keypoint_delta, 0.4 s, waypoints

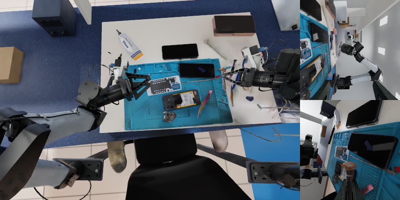R 296 514 211, -85 45 29, 52 81 26, 10. L -13 457 165, 94 -1 34, 0 -100 0, 68. Camera 608, -1 98 22, 100 1 0

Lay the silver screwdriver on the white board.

R453494482488434507464425495 L507500499500507501499498501
